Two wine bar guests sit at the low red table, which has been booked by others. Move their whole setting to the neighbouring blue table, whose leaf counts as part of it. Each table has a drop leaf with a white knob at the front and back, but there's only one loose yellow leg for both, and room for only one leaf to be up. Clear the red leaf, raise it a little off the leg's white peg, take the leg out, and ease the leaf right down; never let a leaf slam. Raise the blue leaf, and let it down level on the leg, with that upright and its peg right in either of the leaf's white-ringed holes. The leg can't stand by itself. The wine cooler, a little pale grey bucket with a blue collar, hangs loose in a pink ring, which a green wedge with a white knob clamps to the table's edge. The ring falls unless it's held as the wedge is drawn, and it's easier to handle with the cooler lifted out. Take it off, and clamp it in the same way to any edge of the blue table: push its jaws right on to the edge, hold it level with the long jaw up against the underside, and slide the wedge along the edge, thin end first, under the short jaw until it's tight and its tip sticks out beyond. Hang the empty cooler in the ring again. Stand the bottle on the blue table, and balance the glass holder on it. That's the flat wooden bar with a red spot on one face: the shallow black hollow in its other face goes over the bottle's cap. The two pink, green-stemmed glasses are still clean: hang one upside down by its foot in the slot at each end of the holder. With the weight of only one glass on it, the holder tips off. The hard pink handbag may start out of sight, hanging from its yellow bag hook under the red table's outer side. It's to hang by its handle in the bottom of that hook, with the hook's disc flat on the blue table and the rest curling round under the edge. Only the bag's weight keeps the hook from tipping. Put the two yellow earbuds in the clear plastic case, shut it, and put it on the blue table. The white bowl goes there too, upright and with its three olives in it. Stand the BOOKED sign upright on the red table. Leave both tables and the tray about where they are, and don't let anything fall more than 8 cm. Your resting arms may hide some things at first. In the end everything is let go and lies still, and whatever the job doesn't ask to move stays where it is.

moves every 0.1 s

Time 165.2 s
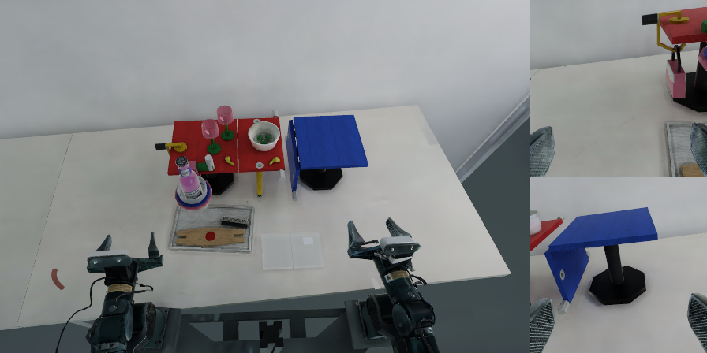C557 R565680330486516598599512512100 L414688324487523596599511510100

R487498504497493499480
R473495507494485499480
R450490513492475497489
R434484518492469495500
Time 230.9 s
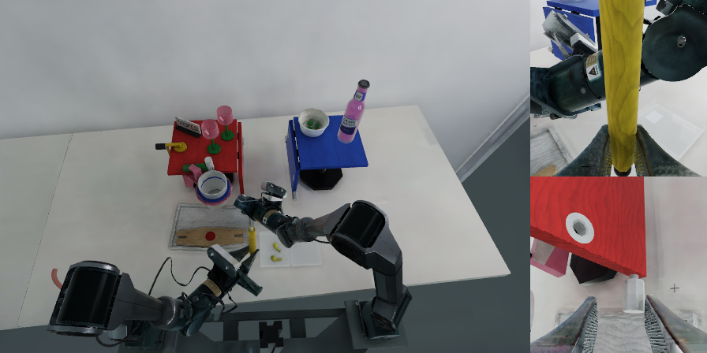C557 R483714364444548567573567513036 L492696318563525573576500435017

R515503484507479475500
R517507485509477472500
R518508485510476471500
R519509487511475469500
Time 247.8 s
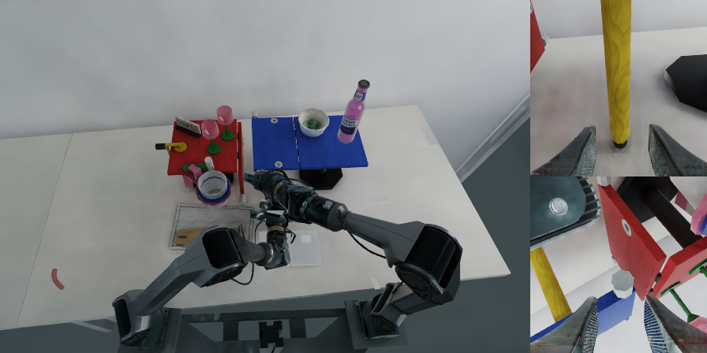C557 R498681364465562570413450500035 L510718368509526596600501490040

R546474490492522520500 L495484456492533502500
R554479492490527524500 L497493454491539504500
R556483491489530527500 L499500454490540506500
R554490489488531528500 L498505455490539507500
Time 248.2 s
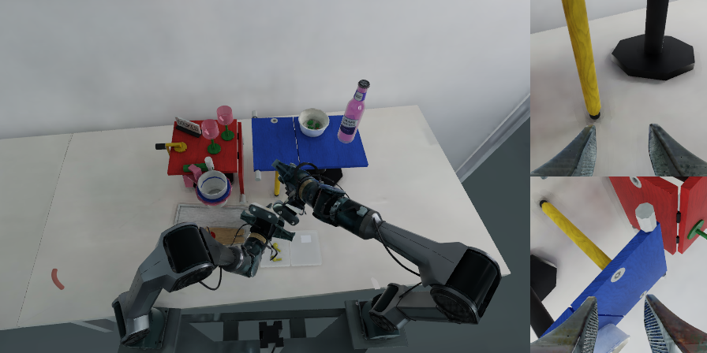C557 R515674362471561573432433529035 L509715354546535582587502451040

R553495488488531529500 L496508454490538508500
R551500487488531529500 L491507453491535508500
R549502487489531530500 L487505451491534507500
R548502487490531530500 L483502450492532507500
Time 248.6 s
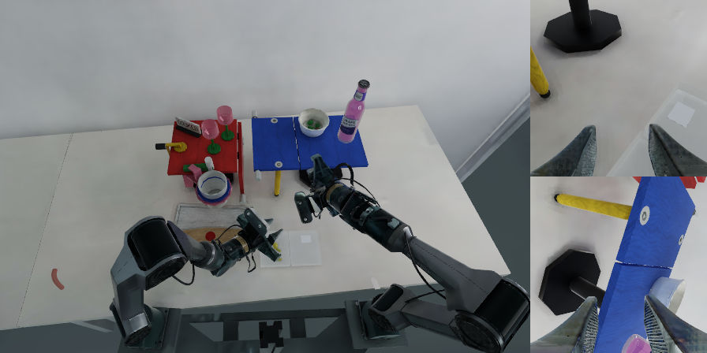C557 R532673358477562575470422556035 L507715340571545554561501420040

R548501487491531530500 L482500449493532507500
R547500486493532529500 L482504449495532509500
R547499485494532529500 L482510450496532512500
R547497484496533529500 L480518456497529515500
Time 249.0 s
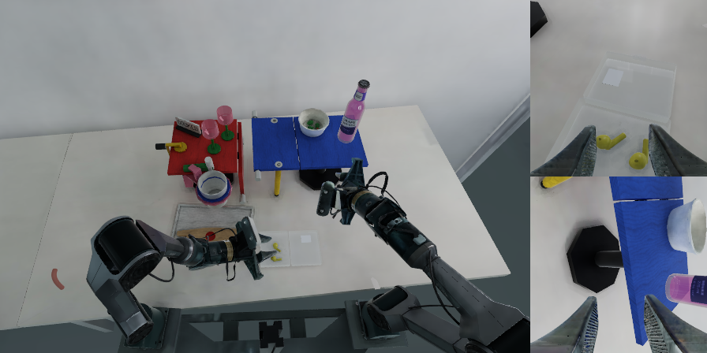C557 R548673355486562577516425564035 L504715324581553523528499404040

R547496484498533528500 L479524463498526516500
R546496483499533528500 L479524474499520515500
R546497483500533528500 L481521482499515513500
R545498482502534528500 L486514492500508509500
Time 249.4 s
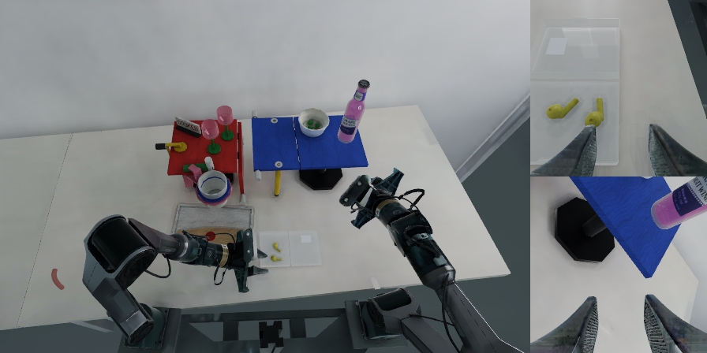C557 R565671350497560580559437550035 L499721315577564503504500400040

R543499482503534527500 L491508499500503505500
R542499482504534526500 L495505503500499503500
R542499483505534526500 L496504504500498502500
R540499483506534526500 L497504504
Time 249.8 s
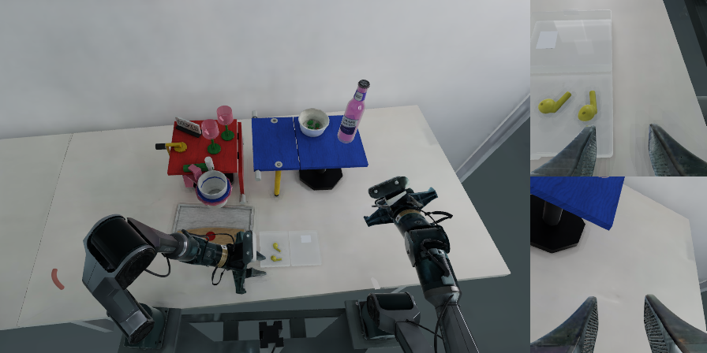C557 R580670344513558580588456518035 L498721314576565501502500400040

R540499482507534525500 L497504504
R539499481509534524500 L497503503
R539499481510534523500 L498502503
R534498482510531520500 L499501502
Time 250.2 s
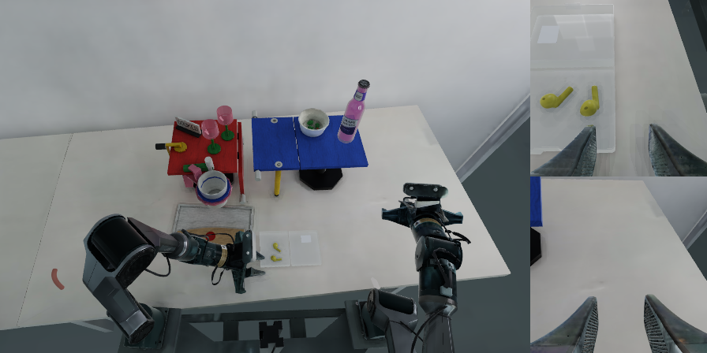C557 R593670338529556577596480478035 L498722315575567502502500400040

R531497483510529517500
R523497486509522513500
R518498488507517510500
R510498493504509505500
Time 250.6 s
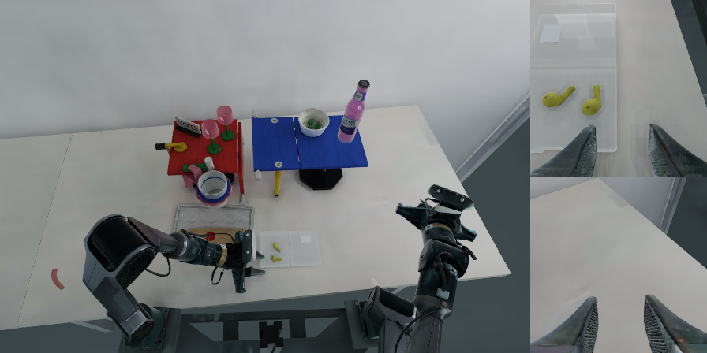C557 R601669334541555573588496454035 L498722315575567502503500400040

R503498498503504503500
hold
hold
hold
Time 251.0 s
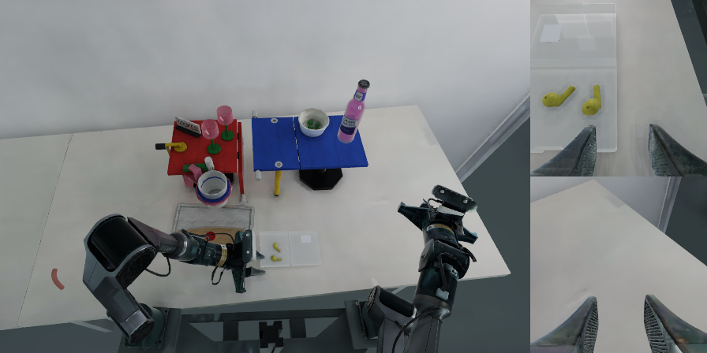C557 R602669333541555572587499451035 L498722315575567502503500400040

hold
L506505502501500500474
L513510505501500501474
L517513505501500500485
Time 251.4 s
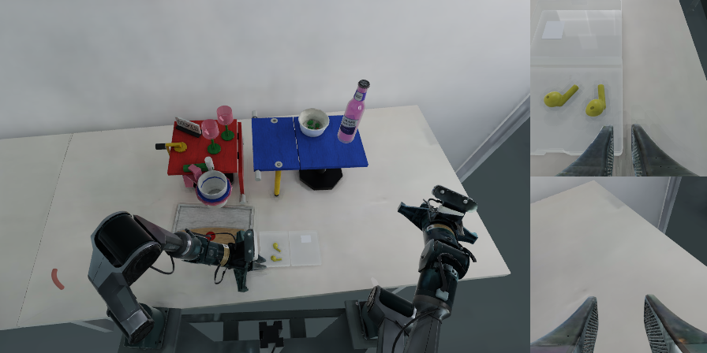C557 R602669333541555573587499451035 L499725316574567503505500400015

L518513502
L516511500
L514509498
L508506497
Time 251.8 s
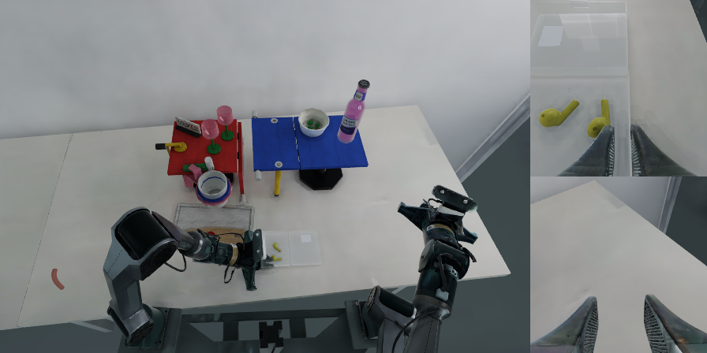C557 R602669333541555573587499451035 L504727318575566504505501400014

L503505496
L500504496
L500503496
L499503496
L499503496
L499503496
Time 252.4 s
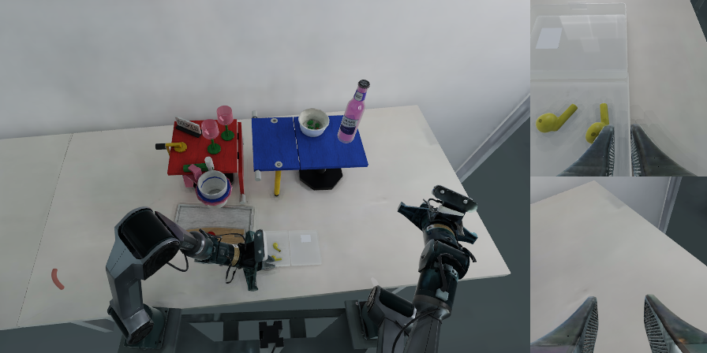C557 R602669333541555573587499451035 L505728318575566504505501400014

L499503497
L499502498
L499502499
L499501499
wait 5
L499501499500500501486
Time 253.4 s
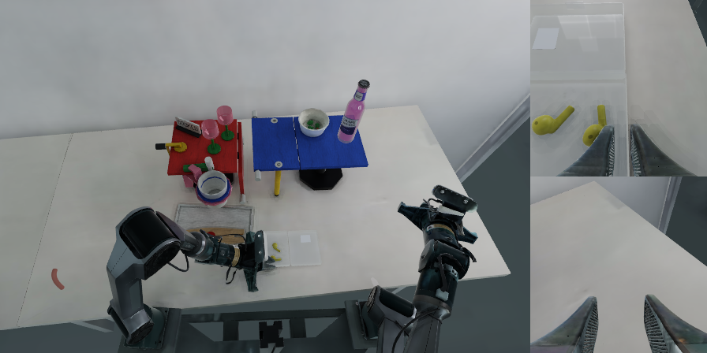C557 R602669333541555573587499451035 L505728317575566504504501400009

L499501499500500501486
hold
hold
hold
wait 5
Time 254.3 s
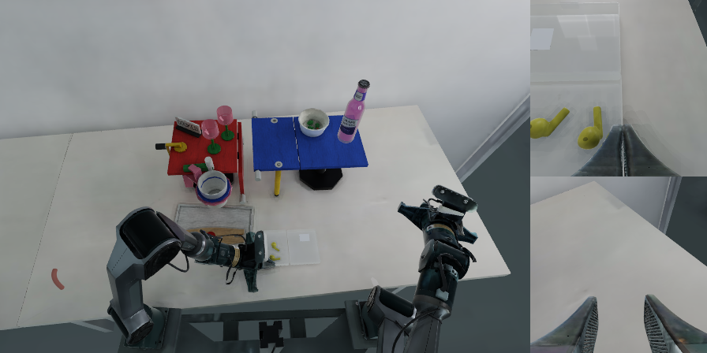C557 R602669333541555573587499451035 L505728317574567503504501400002

R500501500499500500465 L500489500
R500500500500500500465 L500478500
R490501507503494498478 L500461507507492500499
R480501514505489496500 L504446514513485498499
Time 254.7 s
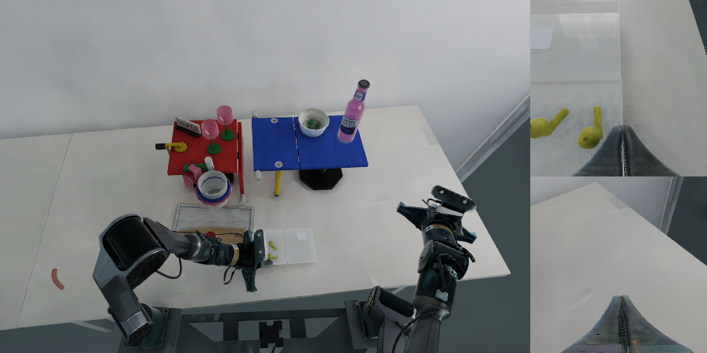C557 R600669334539554575589499454000 L503723317571570509508504400002

R463500525510480494500 L504435518513478496499
R451499531514474493500 L502431521510474495499
R441498533516470492500 L499428519505476495499
R435497533517467492500 L499425517502479495499
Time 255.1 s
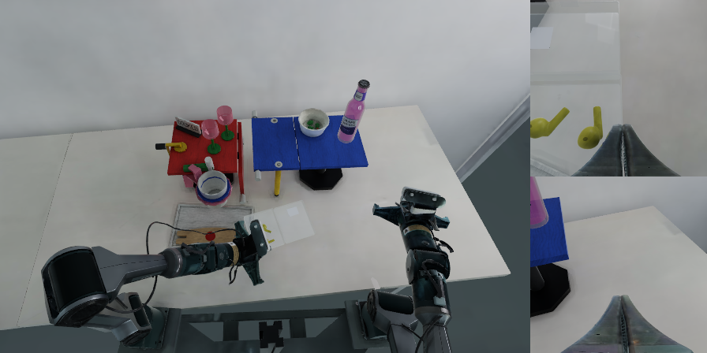C557 R584670343517540590598498482000 L501705322564569535533516407002

R429495530517466494500 L498427516501485495499
R452496519511477496500 L500443510499493495499
R449497517510476497500 L498442507499498496499
R440499516510472497500 L490438513499499496499
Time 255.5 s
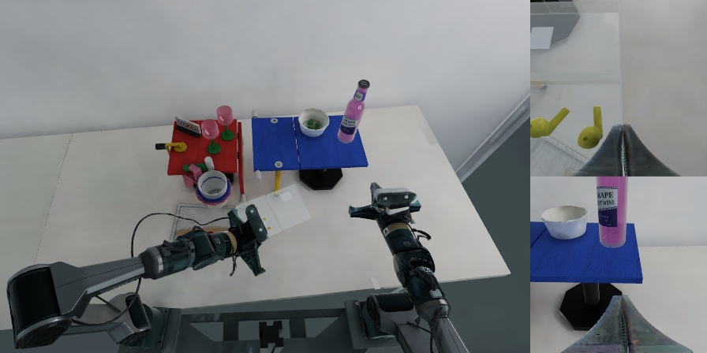C557 R565669350491526596599495511000 L498689324559571538541514410002

R424500517510465498500 L481429521500498496499
R418499513509462501500 L473432526498498494499
R415499509507459503500 L468437528496497493499
R417498505505460505500 L468445528496497491499
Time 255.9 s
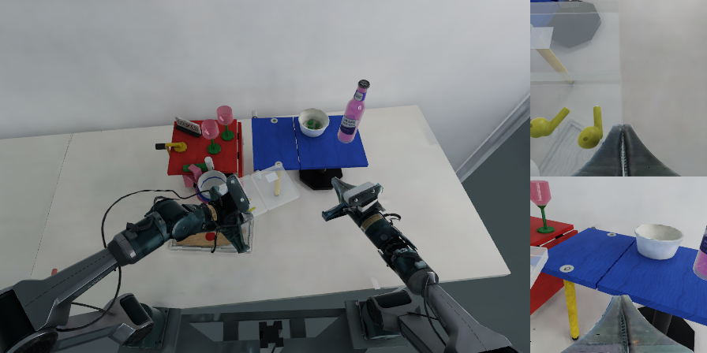C557 R540670354453517586587492549000 L488672331559573535545507411002

R421494503504461507500 L470450526497497490499
R431493501502465507500 L477457521499498490499
R441495499501469507500 L483463517501498491499
R456496498500476506500 L491471512503499493499
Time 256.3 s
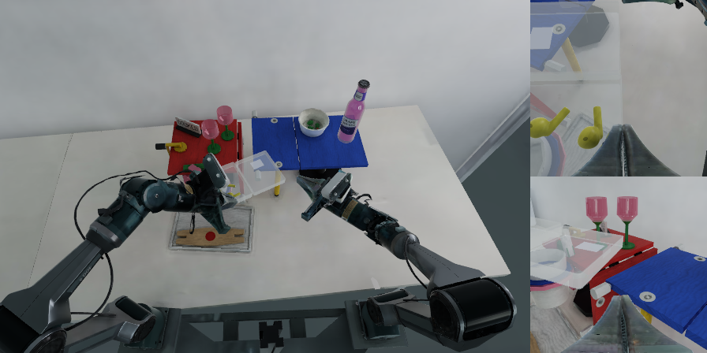C557 R519669355423511563563498578000 L480664335562572531547497412002

R467499497500481505500 L497477510505499494499
R480499498500489503500 L500481509506498495499
R489500499500494501500 L501482509506498495499
R495500501 L501482509506498496499
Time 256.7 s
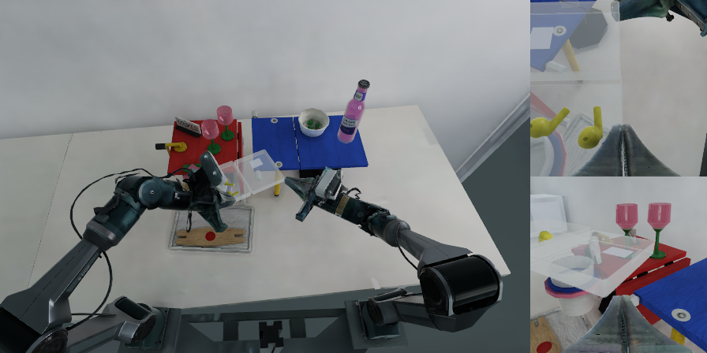C557 R513669354416508553553500585000 L480663335564571530546497411002

R498500502 L501482509506498496499
R498500502 L501485508505498496499
R498500501 L500489507504498497499
L500494505502498498499
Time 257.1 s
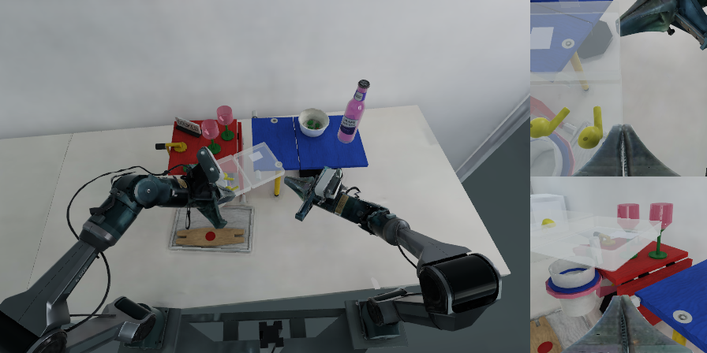C557 R512669354415508552553500585000 L480659337565568534547499412002

L500497503
hold
hold
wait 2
R488498506
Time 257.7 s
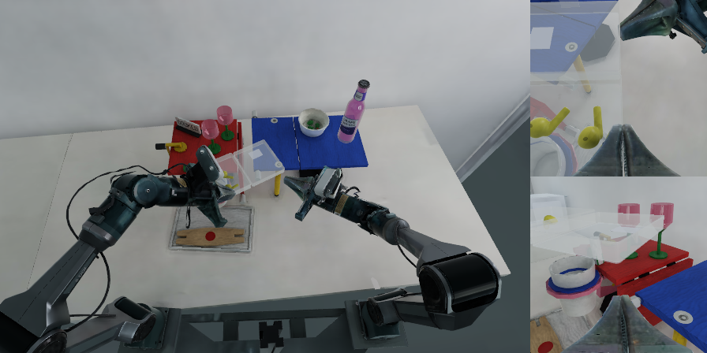C557 R511669354415508552552500586000 L480659337565567535547499412002

R477496511499499500500
R476487516
R481480519497501500500
R492469515497502500500
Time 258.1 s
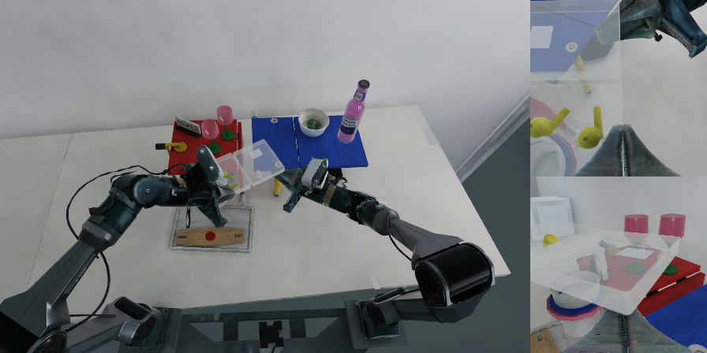C557 R504663358414508550550501587000 L480659337565567535548499412002

R500463509497502500500
R499458501
R496454496
R489456493
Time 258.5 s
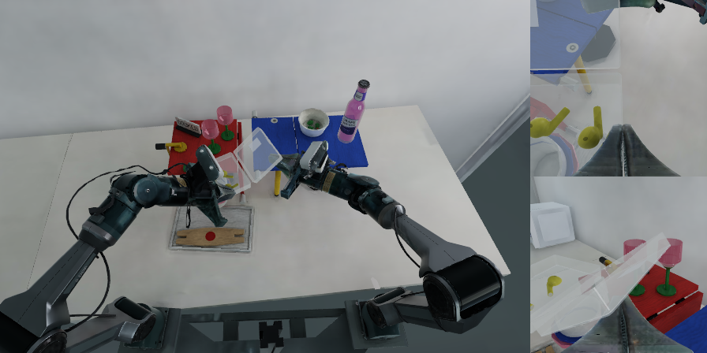C557 R501651359414509550550502587000 L480659337565567535548499412002

R483458490
R476464486
R473469484
R469478482
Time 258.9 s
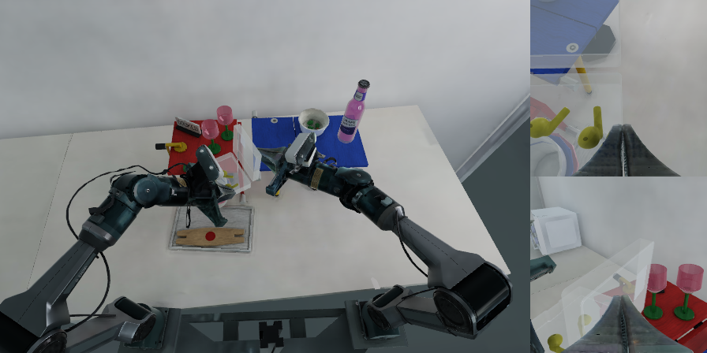C557 R492640354413510549549502587000 L480659337565567535548499412002

R467484481
R470491483
R473496487500503501500
R481502493500503500500
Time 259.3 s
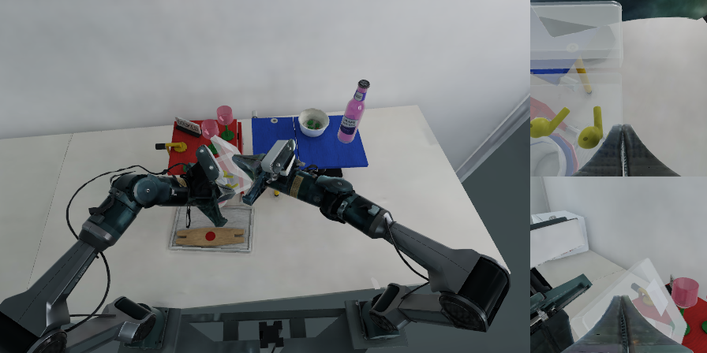C557 R481637346413509549549502587000 L480659337565567535548499412002

R487506496500503500500
R492506498
R495505499
R498506500
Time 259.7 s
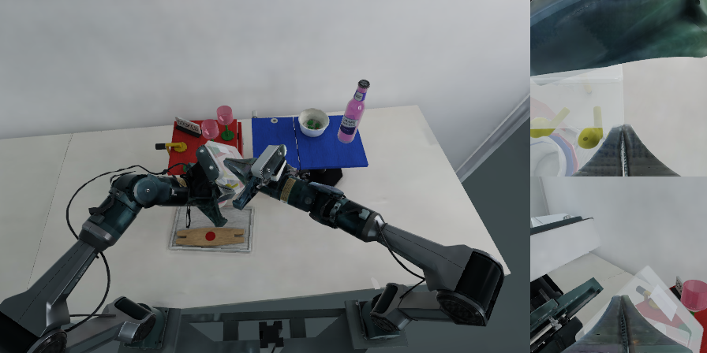C557 R477637345414507550550503586000 L480659337565567535548499412002

R500506502
R502505502
R502505502
R502505502
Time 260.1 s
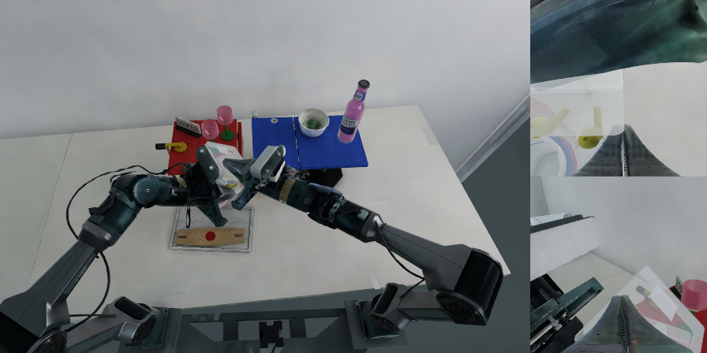C557 R477637345414508550550503586000 L480659337565567535548499412002

R502505502
R502504501
R501503501
R501503500
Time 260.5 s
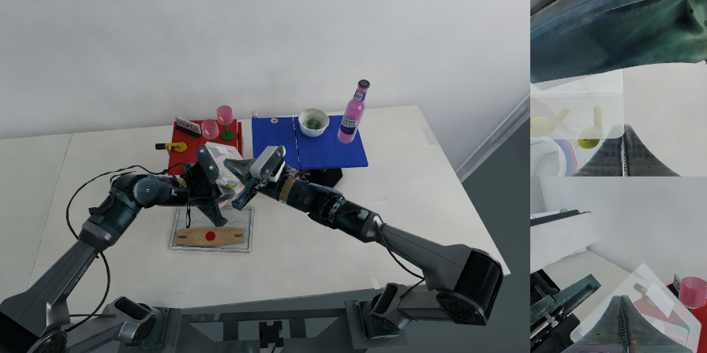C557 R477638345414509551551502586000 L480659337565567535548499412002

hold
hold
hold
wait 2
R504496500
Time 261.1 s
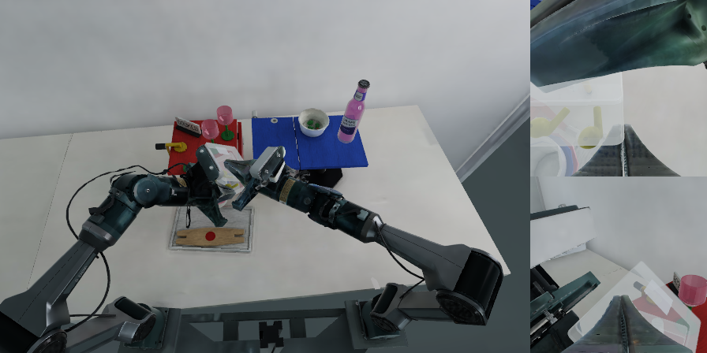C557 R477639345414509551551502586000 L480659337565567535548499412002

R508494499
R517492499499502500500 L508501511501502502499
R526490501499504500500 L516502521502503503499
R547498504498511499500 L528505538503503504499
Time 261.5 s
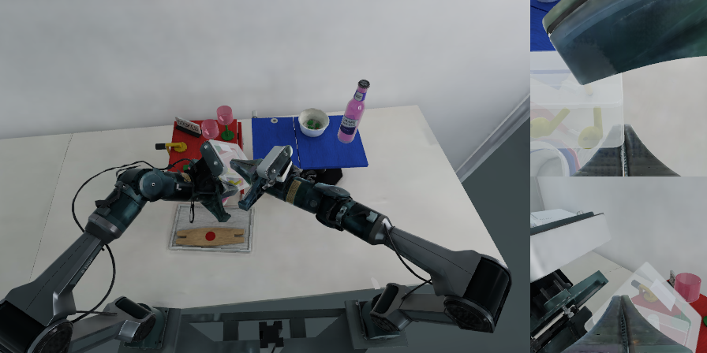C557 R483637345415510552553503585000 L482659341565568534547499412002

R563507507497517498500 L535507549504503505499
R576515508496523498500 L540511558504501504499
R582519508494525498500 L540513561503499503499
R584521506493527498500 L540516562503497500499
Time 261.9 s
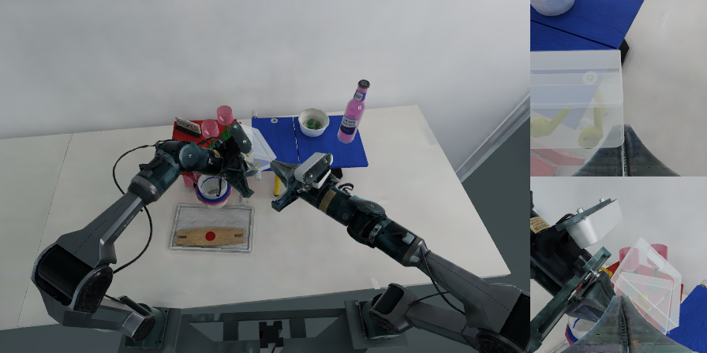C557 R506642347430515570571504570000 L494664359562571533545502411002

R585522504493527498500 L539517562502496499499
R585522503492527498500 L539516561503495497499
R585522501492527498500 L540515561504495496499
R584523497491528498500 L538515556504495495499
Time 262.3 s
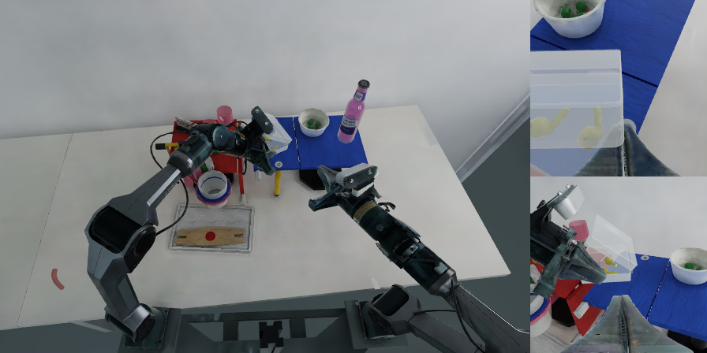C557 R534649348455523586589508544000 L506672378562570536549501413002

R583524494491528497500 L536516552504495495499
R583524491490530497500 L526518538503496496499
R583524488490531496500 L518519526503497497499
R582524484489532497500 L510517514502498498499
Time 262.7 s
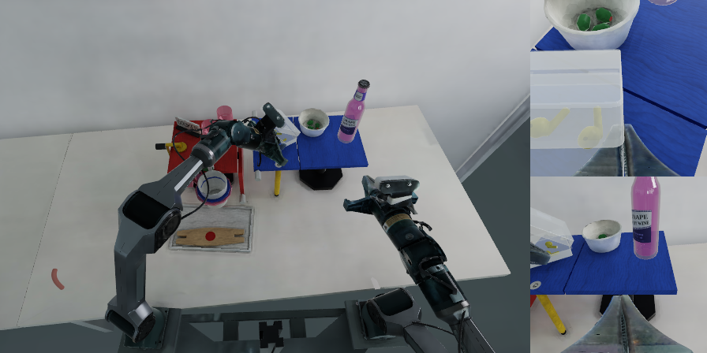C557 R562656345488534593599507510000 L513680390562569539553500415002

R582525481487533497500 L507513508503499498499
R578524479487533497500 L506506504503499498499
R574523477487532498500 L504502503502500498499
R563519477489527498500 L504500502
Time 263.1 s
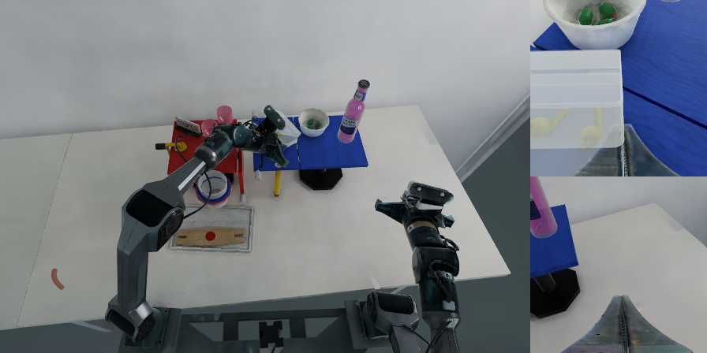C557 R588664339524546585596503472000 L514683391562567540553500415002

R555516479489523499500 L503499501
R540513484491517500500 L502499502
R530510487494513501500 L502499502
R518503493497508500500 L502499502
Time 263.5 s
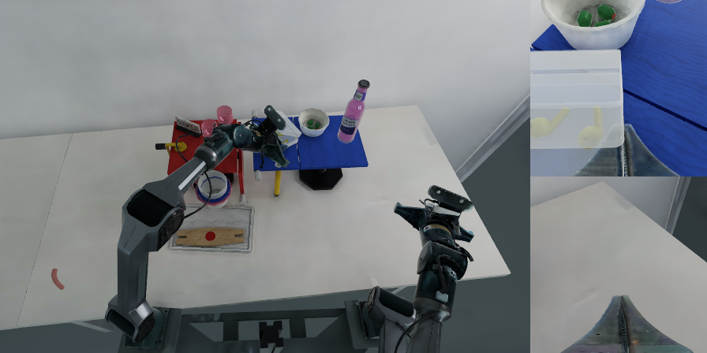C557 R600669334538554575589499455000 L514683391563567540553500415002

R510499497499504499500
R505498500
R504497500
R503497500
R503497500
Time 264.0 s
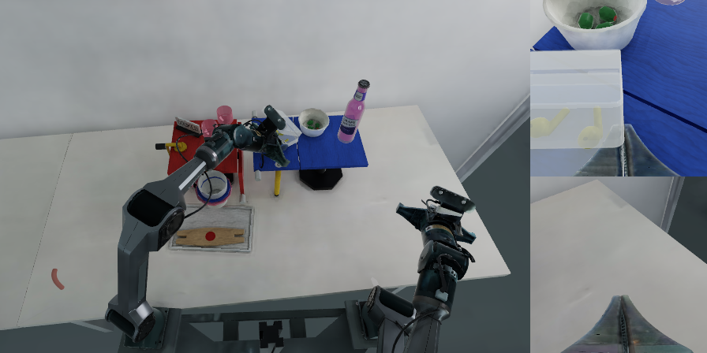C557 R601670333540555573588499453000 L515683391563566540553501415002

R503497501
R502497501
R501498501
hold
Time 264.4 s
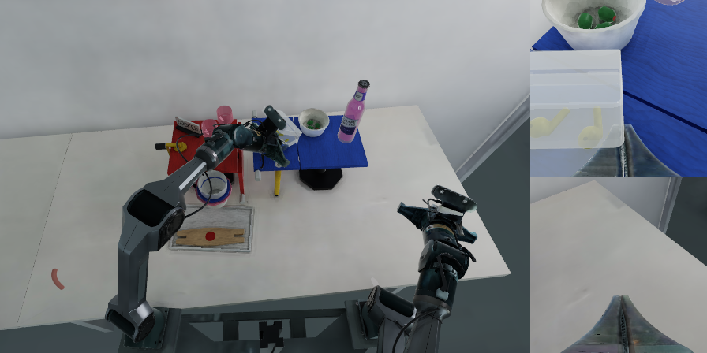C557 R602669333541555573588499452000 L515683391563566540553501415002

hold
hold
L500500500500500500514
L500500500500500500512
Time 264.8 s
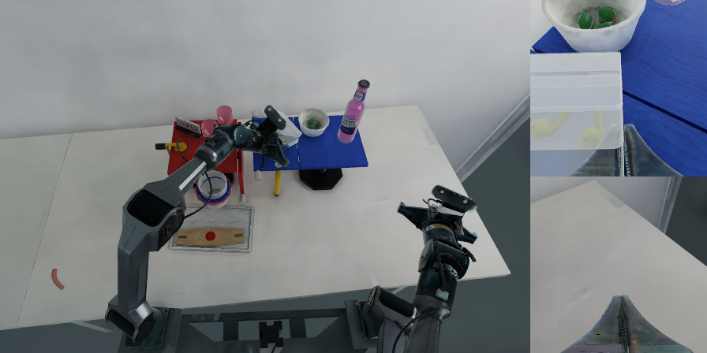C557 R602669333541555573587499452000 L515683391563566540553501415009

L500500500500500500508
hold
L492493495
L485486490
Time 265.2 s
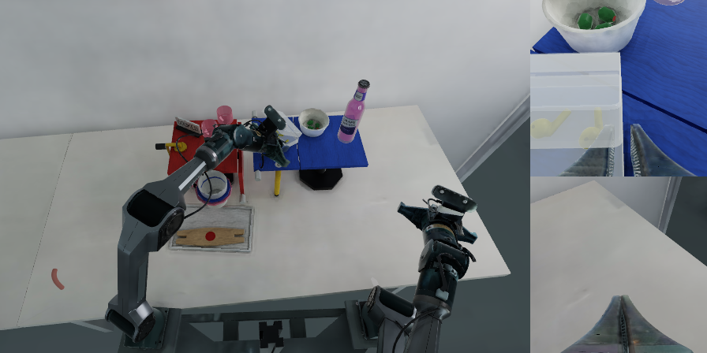C557 R602669333541555573587499452000 L514682391563566540553501415014

L480482488
L479480488
L484488492
L489497494
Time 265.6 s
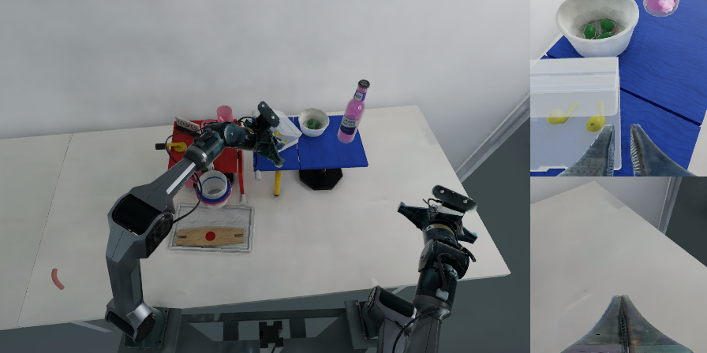C557 R602669333541555573587499452000 L511676388564565542553502415014

L494502496497500501500
L495504496497500502500
L495503497
L495503497
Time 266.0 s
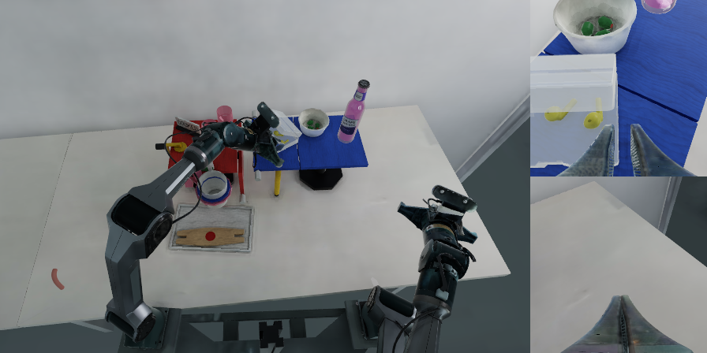C557 R602669333541555573587499452000 L510676387564566540553501415014

L495502498
L496501500
L497501500
hold
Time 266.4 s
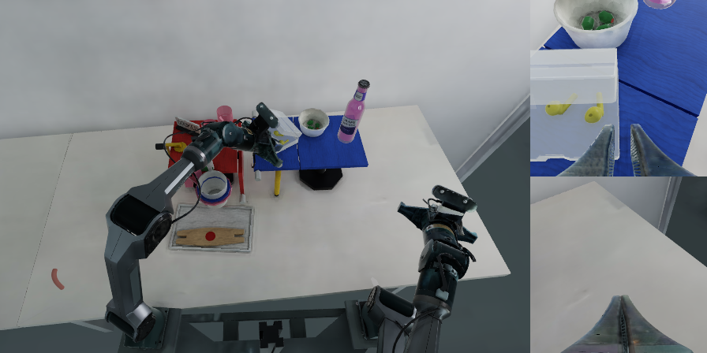C557 R602669333541555573587499452000 L509676387563567540553501415014

hold
hold
hold
L492492493500497502487
L484484486499494504487
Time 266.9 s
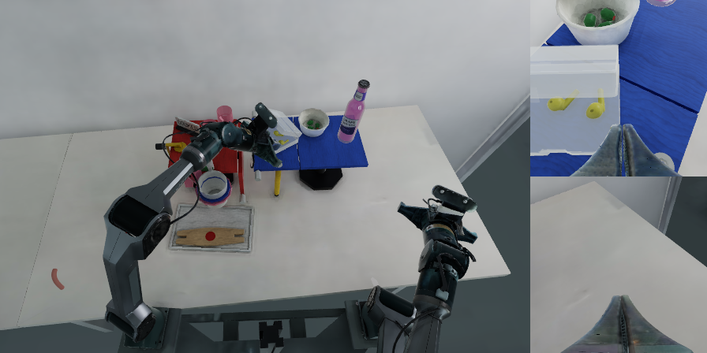C557 R602669333541555573587499452000 L507676386561568541555501416002

L482464493502486503500
L485448504506479500500
L503445520510474493500
L518445533513473488500
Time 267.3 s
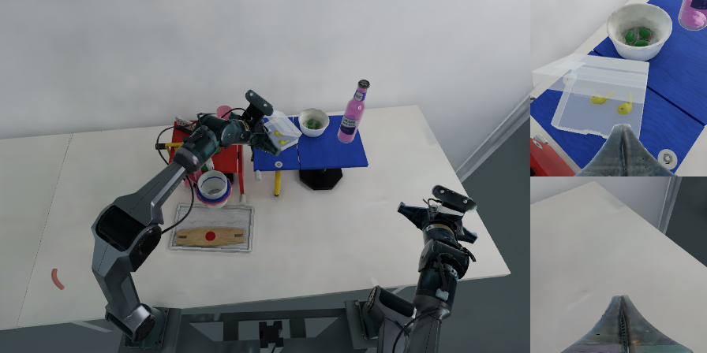C557 R602669333541555573587499452000 L503661388550565558573506431000

L531466542513476485500
L538487546512479484500
L531512537507485489500
L523525527504489493500
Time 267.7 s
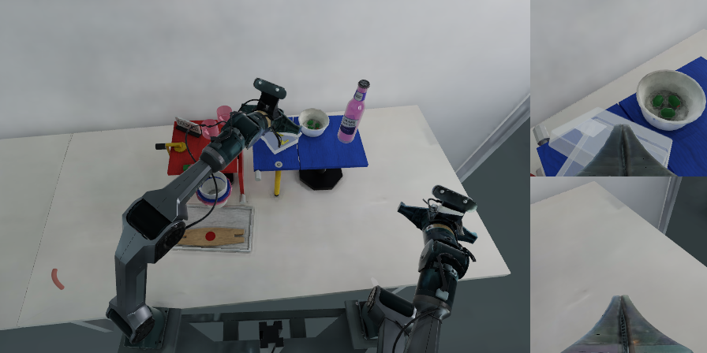C557 R602669333541555573587499452000 L511659401541552575587502451000

L509525512502495496500
L501521502503498497500
L495518494503501498500
L491516491502501498500
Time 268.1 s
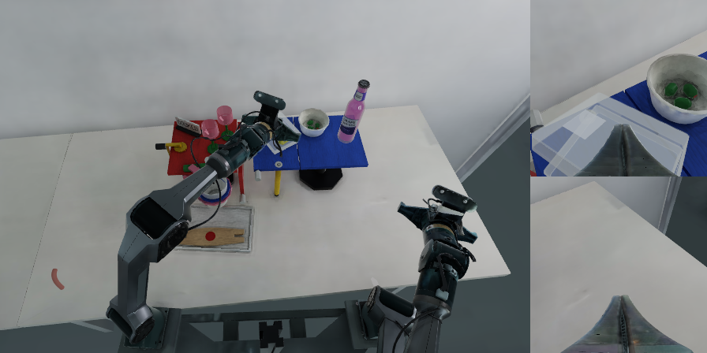C557 R602669333541555573587499452000 L510668401538552576589501455000

L490514491502502498500
L491514491503502498500
L493513494503502498500
L495513496502501498500
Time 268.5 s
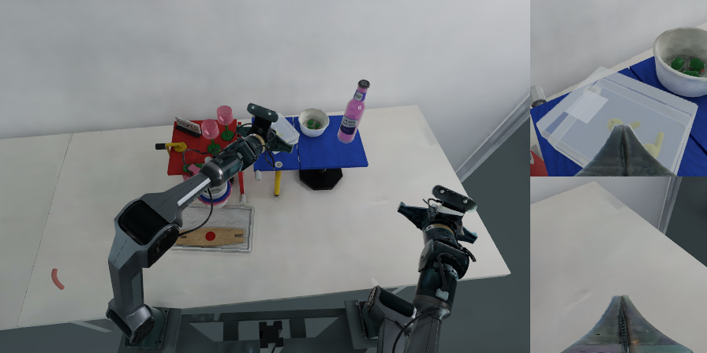C557 R602669333541555573587499452000 L506675398538552577589501455000

L498509498502502498500
L500507498502502498500
L502502499502502499500
L502502500
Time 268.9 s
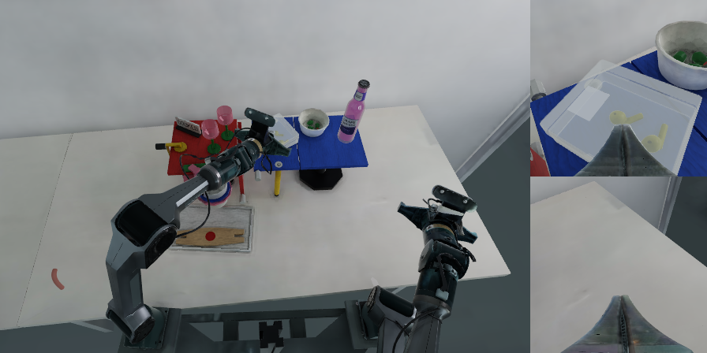C557 R602669333541555573587499452000 L505676398540550577589501454000

L503502500
L503502500
L503502500
L503502500
L503502500
L503502500
